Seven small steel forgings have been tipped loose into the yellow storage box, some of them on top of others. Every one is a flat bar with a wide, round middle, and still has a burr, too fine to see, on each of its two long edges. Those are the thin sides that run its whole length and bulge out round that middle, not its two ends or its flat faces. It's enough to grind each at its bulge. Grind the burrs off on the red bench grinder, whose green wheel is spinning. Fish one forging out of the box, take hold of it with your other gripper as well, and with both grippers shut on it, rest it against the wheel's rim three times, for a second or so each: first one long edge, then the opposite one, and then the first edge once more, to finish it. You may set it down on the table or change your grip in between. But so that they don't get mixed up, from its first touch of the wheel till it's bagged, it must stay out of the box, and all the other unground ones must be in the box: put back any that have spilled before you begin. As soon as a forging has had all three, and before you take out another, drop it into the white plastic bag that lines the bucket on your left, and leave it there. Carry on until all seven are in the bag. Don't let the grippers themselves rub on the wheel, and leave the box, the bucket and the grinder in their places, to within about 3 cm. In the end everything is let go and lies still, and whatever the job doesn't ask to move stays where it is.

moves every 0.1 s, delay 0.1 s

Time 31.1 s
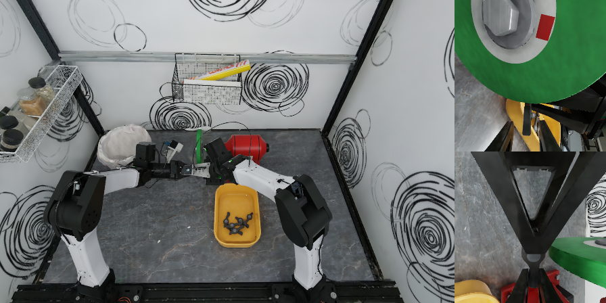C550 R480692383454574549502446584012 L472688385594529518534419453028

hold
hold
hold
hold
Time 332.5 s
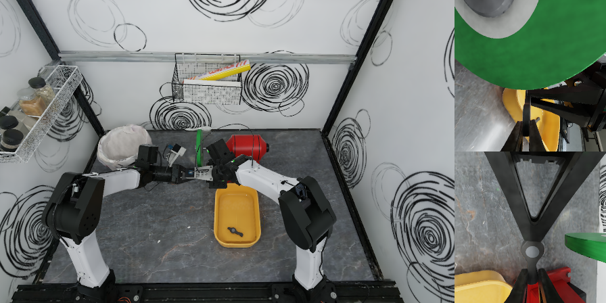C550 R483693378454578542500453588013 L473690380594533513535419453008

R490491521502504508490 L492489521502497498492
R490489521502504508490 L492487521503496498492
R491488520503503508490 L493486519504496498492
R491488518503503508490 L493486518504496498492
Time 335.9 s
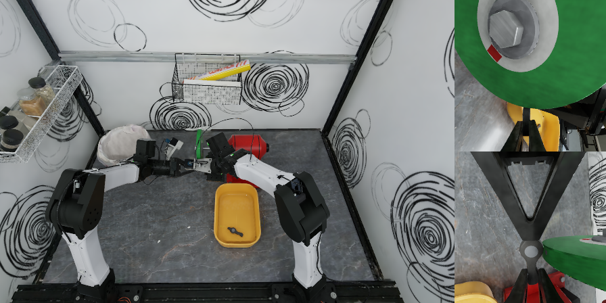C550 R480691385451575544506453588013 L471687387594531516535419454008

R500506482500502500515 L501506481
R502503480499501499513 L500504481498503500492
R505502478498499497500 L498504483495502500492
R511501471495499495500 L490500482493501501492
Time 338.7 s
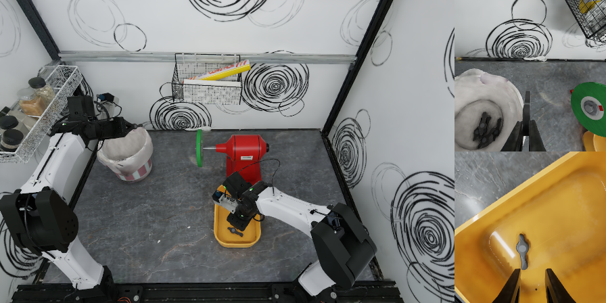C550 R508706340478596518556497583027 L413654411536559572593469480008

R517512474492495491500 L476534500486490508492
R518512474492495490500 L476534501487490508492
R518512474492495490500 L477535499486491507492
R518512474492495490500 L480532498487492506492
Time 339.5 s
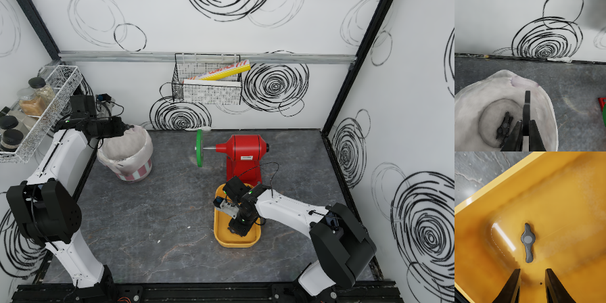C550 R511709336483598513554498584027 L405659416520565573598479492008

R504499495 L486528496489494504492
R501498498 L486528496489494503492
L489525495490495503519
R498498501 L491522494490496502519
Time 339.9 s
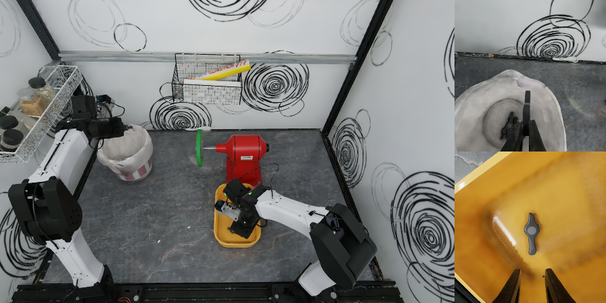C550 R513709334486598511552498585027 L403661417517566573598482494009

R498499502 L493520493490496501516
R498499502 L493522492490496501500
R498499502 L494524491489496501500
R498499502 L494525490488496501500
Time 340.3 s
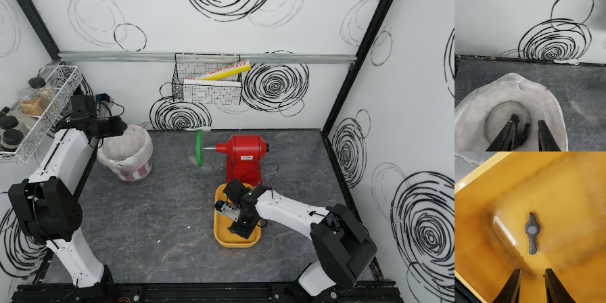C550 R513709333486598511552498585027 L402660417515565574598483495026

R498499502 L495524490489497500500
R498499502 L497520489490498499500
R498499502 L499513490492499499500
R499499502 L501508492495499499500
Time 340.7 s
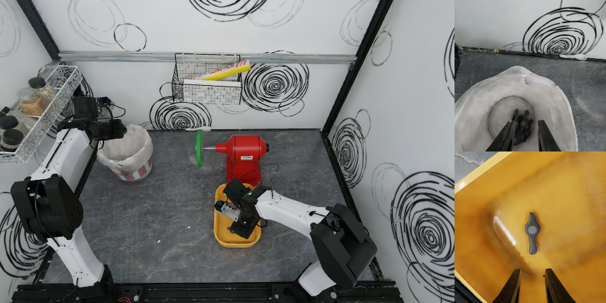C550 R513709333486598511552498585027 L400665416513570570599484498026

R499499502 L501505495497500499500
L501502498
L502501499
hold
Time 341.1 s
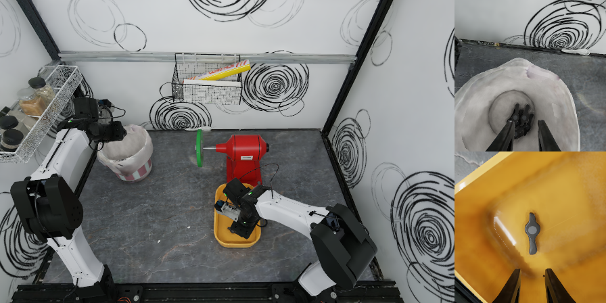C550 R513709334486598511552498585027 L400667415513573568599484499026

hold
hold
hold
hold
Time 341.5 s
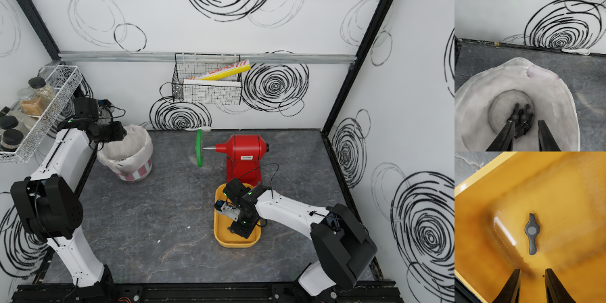C550 R512709334486598511552498585027 L400667415513573568599484499026

hold
hold
hold
hold
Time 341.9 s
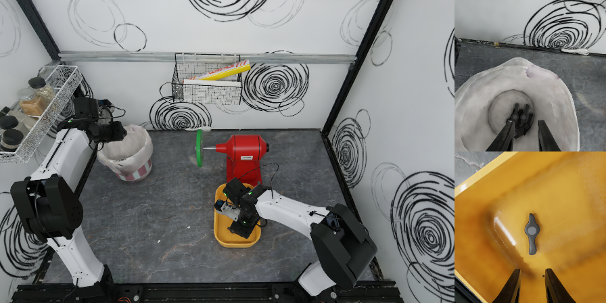C550 R512709334486598511552498585027 L400667415513573568599483499026

hold
hold
hold
hold
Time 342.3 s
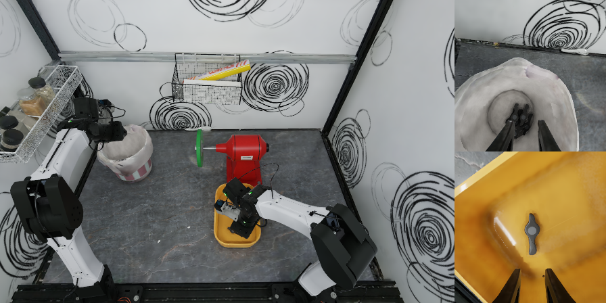C550 R512709334486598511552498585027 L401667415513572568599483499026

hold
hold
hold
hold
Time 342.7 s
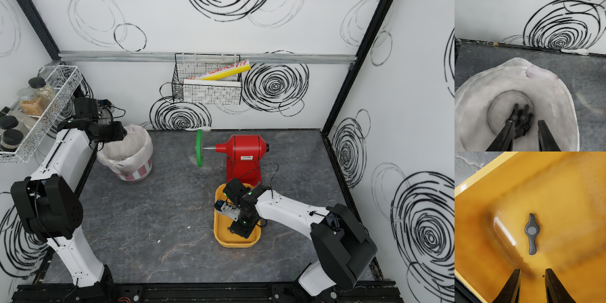C550 R512709334486598511552498585027 L401667415513572568599483499026

hold
hold
hold
hold
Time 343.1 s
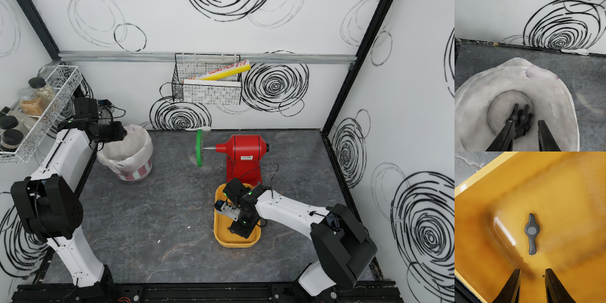C550 R512709334486598511552498585027 L401667415513572568599483499026

hold
hold
hold
hold
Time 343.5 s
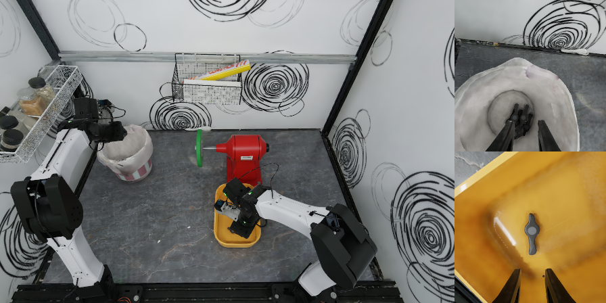C550 R512709334486598511552498585027 L401667415513572568599483499026

hold
hold
hold
hold
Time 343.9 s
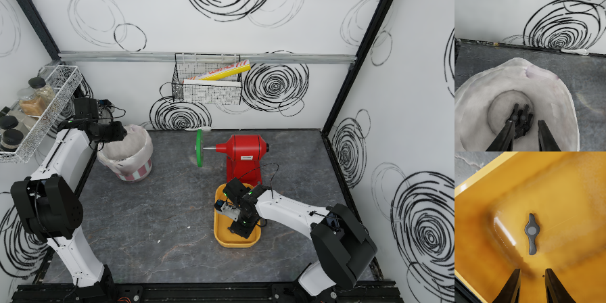C550 R512709334486598511552498585027 L401667415513572568599483499026

hold
hold
hold
hold
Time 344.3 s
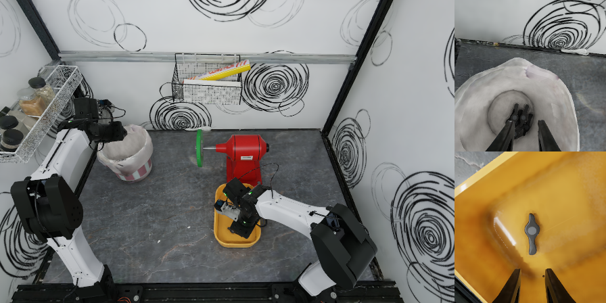C550 R512709334486598511552498585027 L401667415513572568599483499026

hold
hold
hold
hold
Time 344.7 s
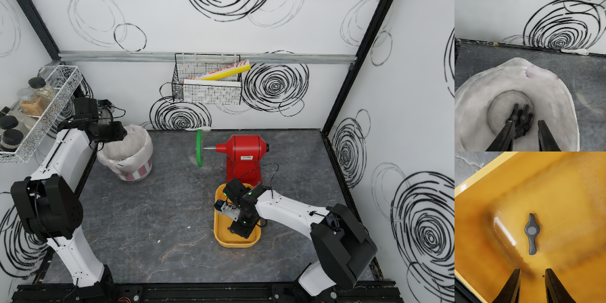C550 R512709334486598511552498585027 L401667415513572568599483499026

hold
hold
hold
hold
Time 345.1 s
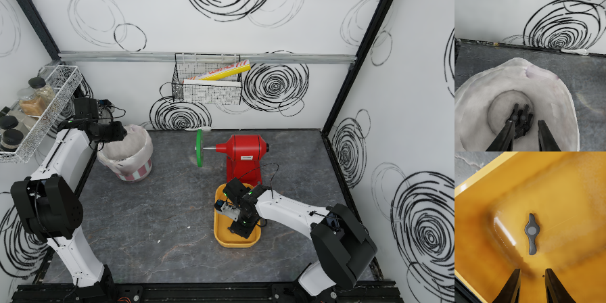C550 R512709334486598511552498585027 L401667415513572568599483499026

hold
hold
hold
hold
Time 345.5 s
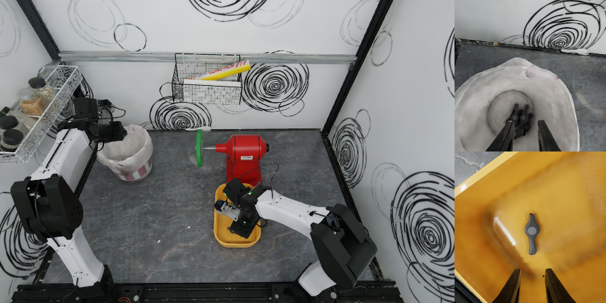C550 R512709334486598511552498585027 L401667415513572568599483499026

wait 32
R500504500499500498500
R501508500498501497500
R502516500497501494500
R502520500497501493500
R501517501498500494500
R499514502500500497500
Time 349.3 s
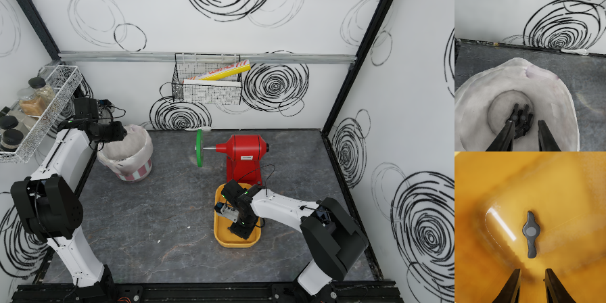C550 R514714334492599507553498585027 L401667415513572568599483499026

R497511502
R497511501
R499513499
R501515497
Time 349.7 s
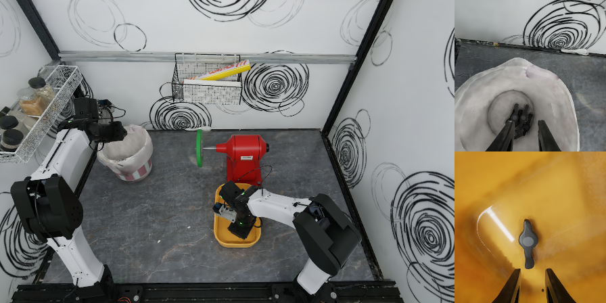C550 R512716335492599508552497585027 L401667415513572568599483499026

R503514496
R503514495
R503514495
R503512495
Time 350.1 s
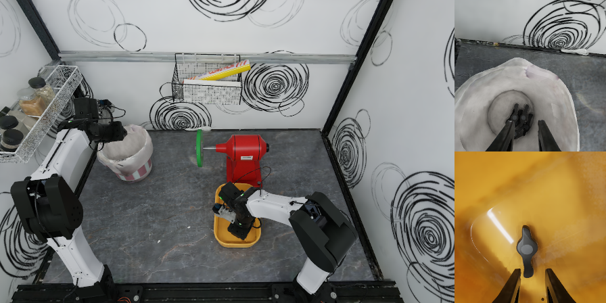C550 R512718336492599509552497585027 L401667415513572568599483499026

R504511494
R504508494
R504507494
R504507494498500497500
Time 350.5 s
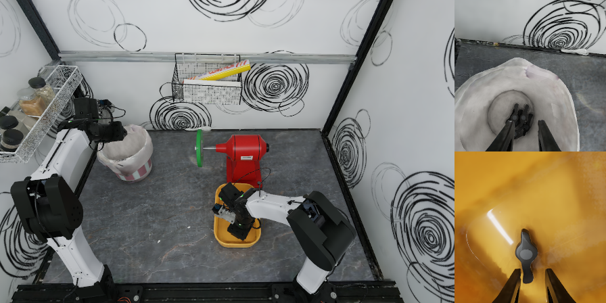C550 R512720336492599509552496585027 L401667415513572568599483499026

R504507494498500497500
R504506494
R503503496
R502501498
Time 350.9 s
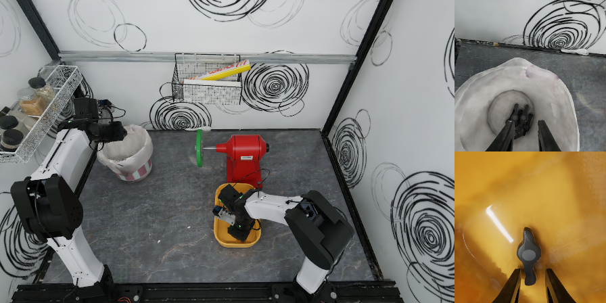C550 R512721335494599508552497585027 L401667415513572568599483499026

hold
hold
hold
hold
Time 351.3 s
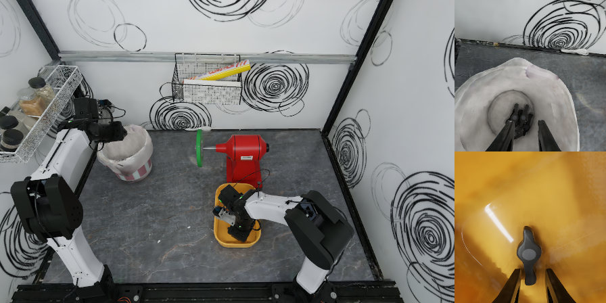C550 R513721335494600508552496585027 L401667415513572568599483499026

hold
hold
hold
hold
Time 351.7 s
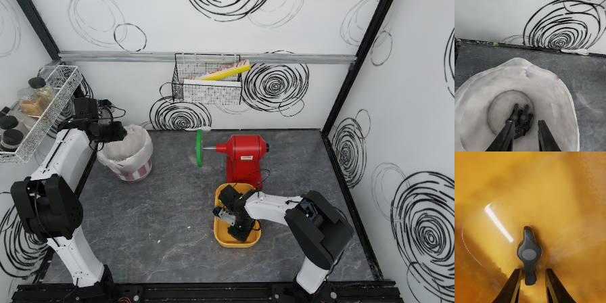C550 R513721335494600508552496585027 L401667415513572568599483499026

hold
hold
hold
hold
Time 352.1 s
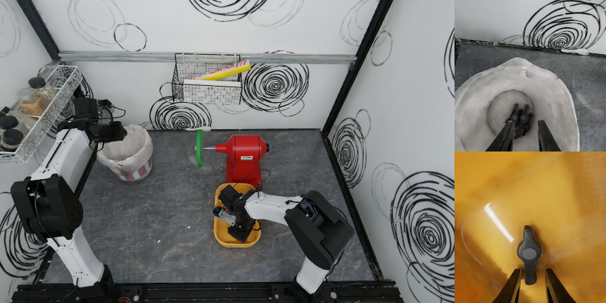C550 R513721334494600508552497585027 L401667415513572568599483499026

hold
hold
hold
hold
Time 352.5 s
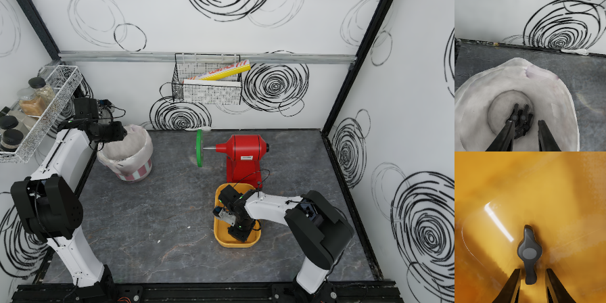C550 R513721334494600508552497585027 L401667415513572568599483499026

hold
hold
hold
hold
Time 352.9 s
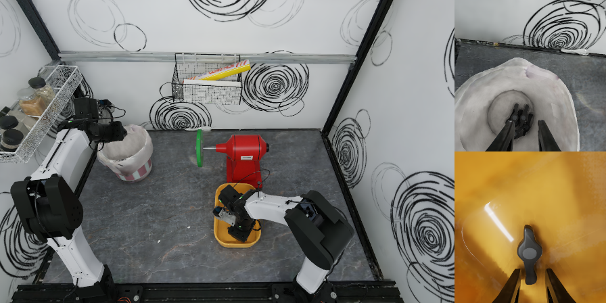C550 R513721334494600508552497585027 L401667415513572568599483499026

hold
hold
hold
hold
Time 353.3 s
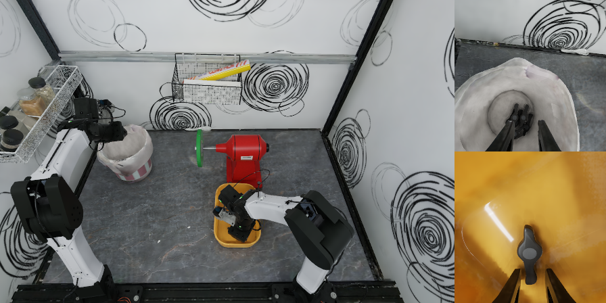C550 R513721334494600508552497585027 L401667415513572568599483499026

hold
hold
hold
hold
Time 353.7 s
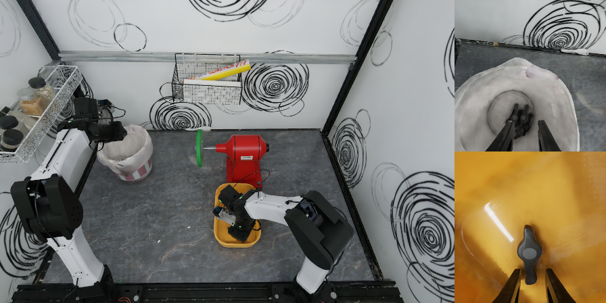C550 R513721334494600508552497585027 L401667415513572568599483499026

L504498498500501499500
L508497495500503497500
R500500500500500501472 L517495490500506493500
R500500500500500501472 L526494484500509489500
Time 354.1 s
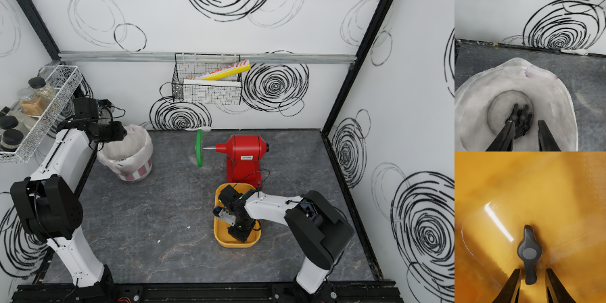C550 R513721334494600508552497585019 L401666414514572568598483498026

R500499500500500500489 L534495480500512486500
R500498500500500500488 L538496479500513485500
R500490500500500500488 L541498479500515484500
R501482500 L542499479500515483500
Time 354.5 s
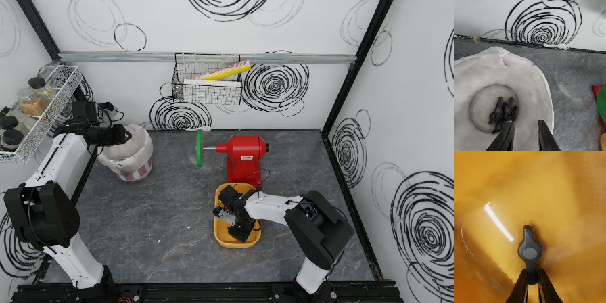C550 R513721334494600507552497585012 L409665408528570566595472489026

R497469504502499502490 L540500481500515484500
R492456511504497504490 L539500482501514485500
R488456515506496505490 L532498487502512487500
R484459522508493506490 L529499488502511488500
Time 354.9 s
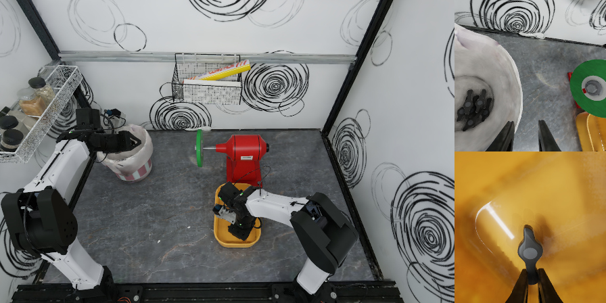C550 R512715335494600508552496586012 L419667401545566560588458479026

R484464525508491505490 L527499490502510488500
R481464530510489506490 L528501488501510488500
R476466536512487507490 L530502487501511488500
R475471538513486507490 L530503487501511488500
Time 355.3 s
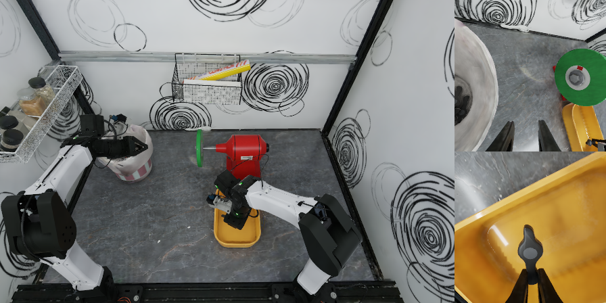C550 R507705342488598515545492589012 L426669397556561555582449473026

R476477537513486506490 L529502488501511488500
R474481540514486506490 L529503488501511488500
R470482545516485507490 L530504487501512488500
R470482545517486508490 L528504488501511488500
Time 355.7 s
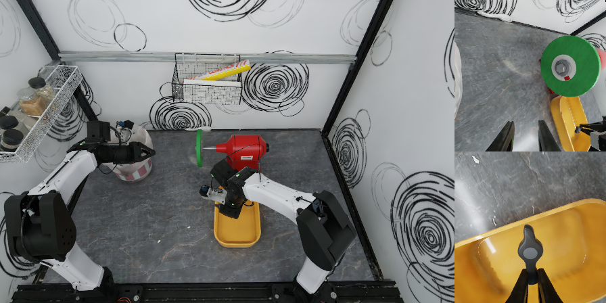C550 R501700350482596521533486593012 L433672393567556549574441467026

R469482547519486508490 L529504488501512488500
R467481549520486508490 L529504488501512487500
R468481548520487508490 L527505489500511488500
R467479550521487508490 L528508490499511488500
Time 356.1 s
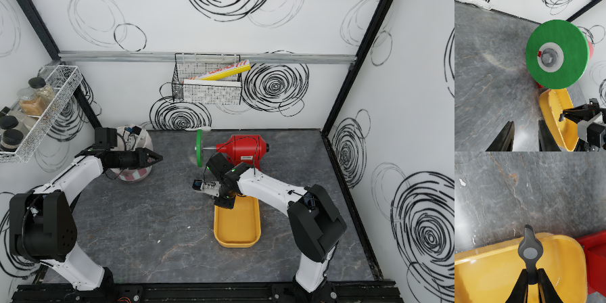C550 R494699360475592529521476595012 L441675389576550542564434461026

R467477551521487508490 L528510491499512488500
R468476550521488508490 L527512492498511488500
R470473550520489507490 L529518492496513487500
R472471549519490507490 L532523491495514486500
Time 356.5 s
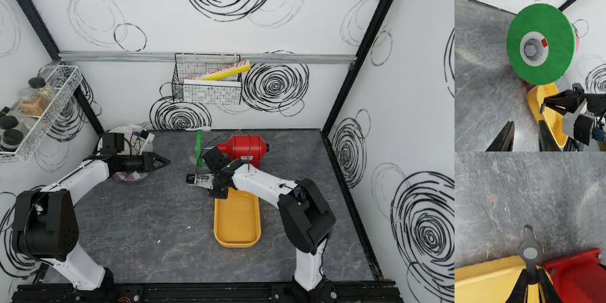C550 R487698371468587538511464593012 L449676386584542534554428456026

R478472543515493506490 L535524492495514486500
R485475534512496506490 L536523493496514487500
R490480523509497505490 L526514497497510490500
R492483516507498505490 L522510500499507492500
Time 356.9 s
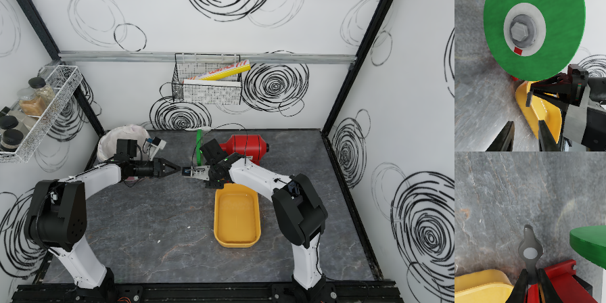C550 R483695379464582544506455589012 L458683383591534522541421454026

R491484514506498505490 L520509501499505494500
R491484514506499505490 L517510501498504496500
R491484514506499505490 L517513501497503497500
R491484514506499505490 L515513501497502498500
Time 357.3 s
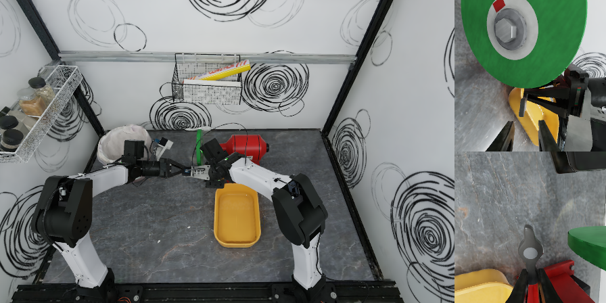C550 R483695380464582544505454589012 L464683384593530520536420452026

R492485512505499505490 L512512502498502498500
R495490508503500504490 L511514502497502499500
R497496503 L510515503497501499500
L510516503497501500500
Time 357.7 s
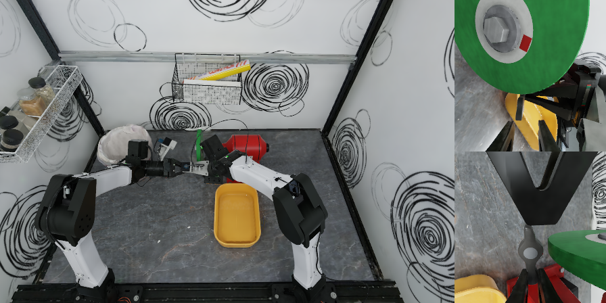C550 R481691383460578548506450587012 L467684384594529518534420451026

L510514503
L509515503
L510514504
L508514504
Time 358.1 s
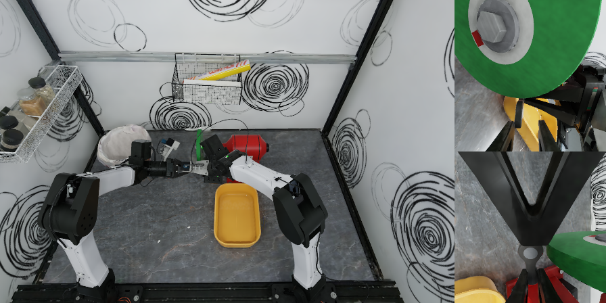C550 R481691384460578548507450587012 L470684384594529518534419451026

L506513503
L504512503
L503511503
L503512503
